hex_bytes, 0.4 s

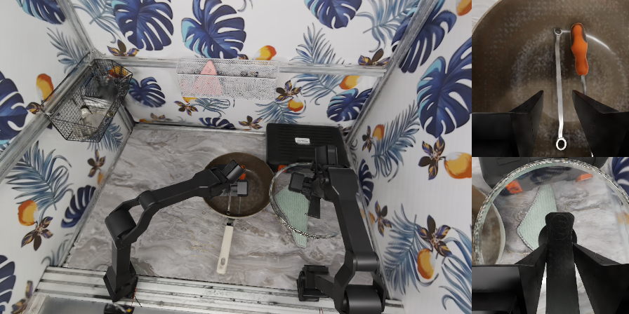R 273 693 389, 12 92 38, 95 0 -31, 28. L -34 798 463, 14 86 49, 99 -11 -8, 37. Camera 886, 0 79 62, 100 0 0

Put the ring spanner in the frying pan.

7EF3E480384D7EE807FFF8184804848107FC8984C4
